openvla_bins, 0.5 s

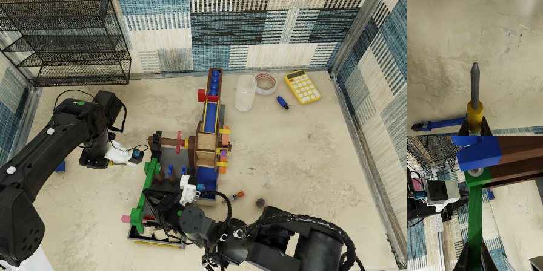R -145 155 727, -80 -44 41, -1 70 72, 14. L -292 72 790, -23 47 85, -12 86 -50, 14. Camera 827, -1 -49 -87

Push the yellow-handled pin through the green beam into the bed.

130 127 127 128 128 128 0 144 129 127 131 130 128 0
